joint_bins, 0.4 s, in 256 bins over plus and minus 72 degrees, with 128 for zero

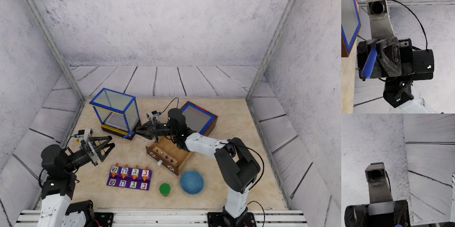R joints 38 104 65 34 -53 93, 298 102 251, -3 100 -5, -11 -5 -99, 8. L joints 11 33 27 5 65 -88, 221 189 284, 59 -81 -2, 0 -2 100, 49. Camera -141 -46 879, 65 0 -76, 0 -100 0

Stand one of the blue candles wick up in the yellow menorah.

128 128 128 127 128 127 8 128 128 128 128 128 128 139
